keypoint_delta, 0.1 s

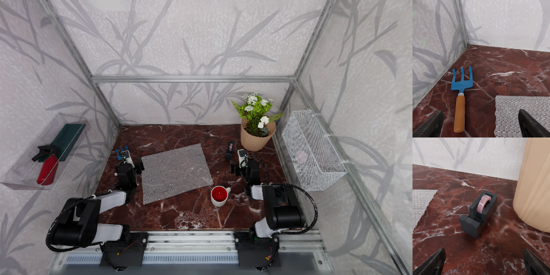R 183 838 505, -21 38 90, 97 -5 25, 89. L -418 807 480, -36 30 88, 93 9 35, 86. Camera 939, 0 78 62, 100 0 0

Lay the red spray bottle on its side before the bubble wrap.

R499487496488512479471504501 L496463481503520490509515501
